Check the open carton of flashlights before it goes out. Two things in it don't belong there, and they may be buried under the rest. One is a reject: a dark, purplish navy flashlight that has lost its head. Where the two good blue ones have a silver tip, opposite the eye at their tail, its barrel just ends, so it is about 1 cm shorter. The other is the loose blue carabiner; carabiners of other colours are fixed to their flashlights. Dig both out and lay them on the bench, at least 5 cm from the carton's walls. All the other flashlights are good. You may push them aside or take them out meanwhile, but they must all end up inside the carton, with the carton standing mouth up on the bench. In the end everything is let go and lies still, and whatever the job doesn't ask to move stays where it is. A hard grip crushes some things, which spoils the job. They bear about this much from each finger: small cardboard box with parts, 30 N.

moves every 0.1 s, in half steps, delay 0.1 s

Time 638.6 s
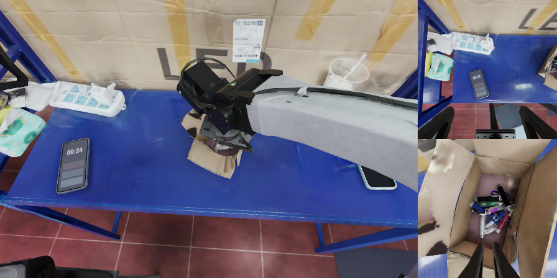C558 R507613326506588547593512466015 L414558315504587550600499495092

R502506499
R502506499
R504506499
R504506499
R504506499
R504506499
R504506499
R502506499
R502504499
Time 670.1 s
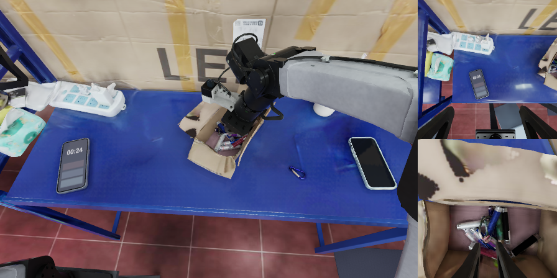C558 R509621335470594517552501585024 L414558315504587550600499495092

R492496496
R492498496
R492498496
R494498494
R494498494
R493498497
R494498494
R492498496
R493498497
R492498496
R492498496
R493498497
R493498497
R492498496
R486500500496500501482
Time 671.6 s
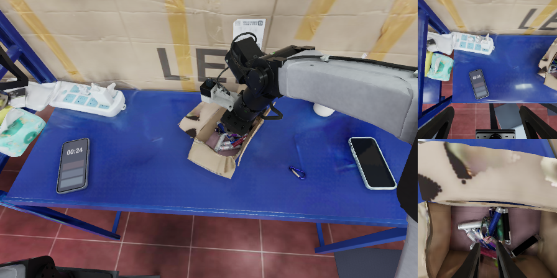C558 R509621335470594517552501585024 L414558315504587550600499495092

R479502502495500503482
R464510507493498504492
R452514508492498506500
R456512503492498506500
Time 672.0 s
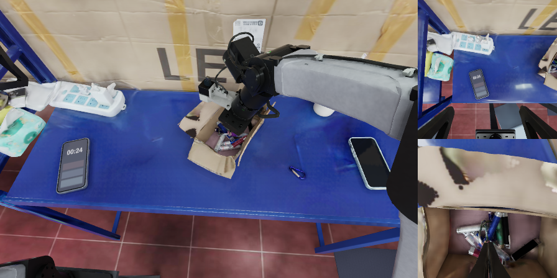C558 R506622337470594516552502586002 L414558315504587550600499495092

R463516498492498506500
R472516497493498504500
R472518502495500503500
R477512498
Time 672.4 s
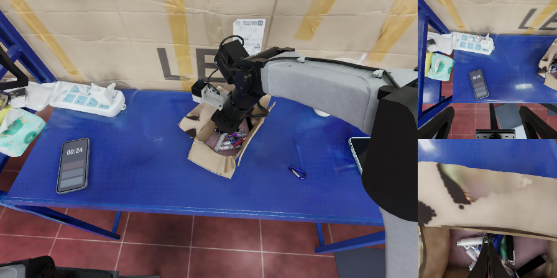C558 R502626338469594514551504586002 L414558315504587550600499495092

R479510497
R480508499
R481510501
R481514501
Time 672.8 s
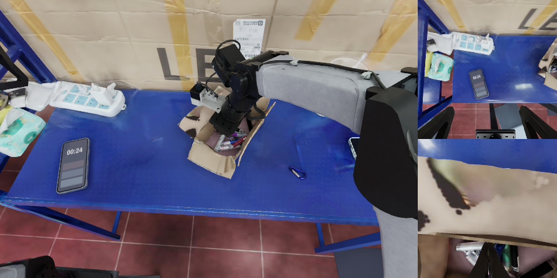C558 R502627338469594513551505586002 L414558315504587550600499495092

R481516503
R481516503
R482512502
R483510499
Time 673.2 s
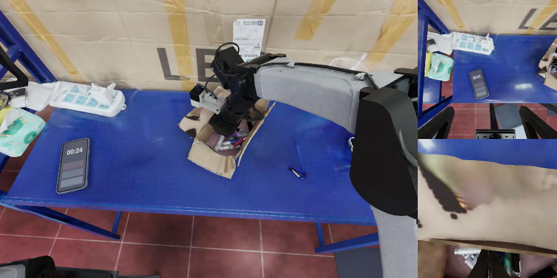C558 R501629338469594513551505586002 L414558315504587550600499495092

R484508498
R484508498
R486508497
R486508497
R486508497
R486510497
R486508497
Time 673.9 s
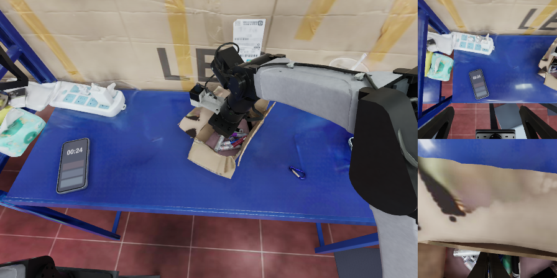C558 R501629338469594513551505586002 L414558315504587550600499495092

R488508496
R491506497
R491506497
R491508497
R491506497
R491506497
R491508497
R491506497
R491508497
R491506497
R491506497
R491508497
R491508497
R491508497
R491506497
R491506497
R493506497
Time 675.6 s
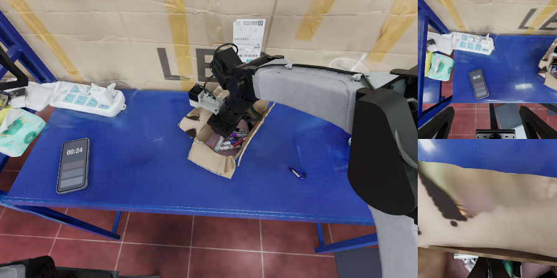C558 R500630338469594513551505586002 L414558315504587550600499495092

R493504497
R496504498
R496504498
R499504503502500499500
R503504508503502498500
R506504513507502496500
R509502518509504492500
R513502520511504491500
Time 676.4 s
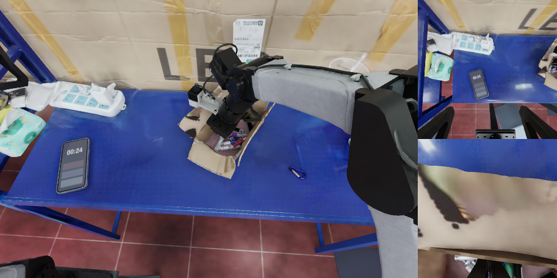C558 R500630339468594514551505586002 L414558315504587550600499495092

R517502522512506489500
R517502525514506488500
R515508519511504491500
R512514511509504492500
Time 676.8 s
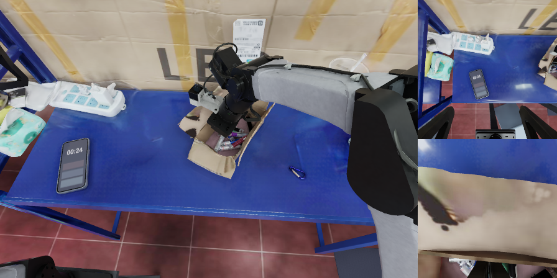C558 R501630341471594518552500585002 L414558315504587550600499495092

R510520508504504492500
R511524505503502491500
R509522506503502493500
R509522503503502493500
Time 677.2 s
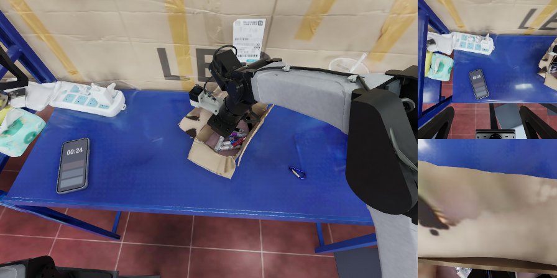C558 R501631340471594517552500585002 L414558315504587550600499495092

R509526503503502493500
R511530502502502492500
R513534501501504490500
R516540502499504491500
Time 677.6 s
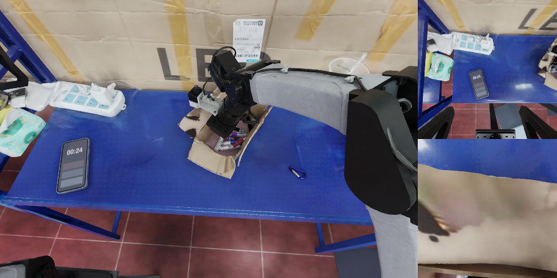C558 R500633341471594518552500585002 L414558315504587550600499495092

R516536502499504491500
R516530502500504493500
R500500500500500500500
hold
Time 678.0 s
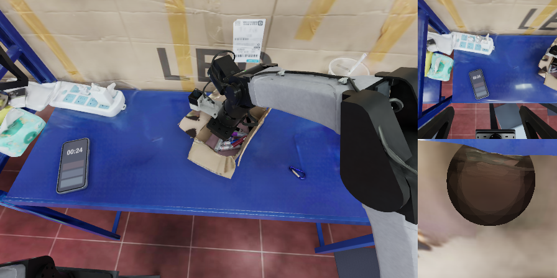C558 R500634340472594517552500585002 L414558315504587550600499495092

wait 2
R503496501
R502490499
R507472496
R510454493498502501500
R522440486
R531422482
R545412477
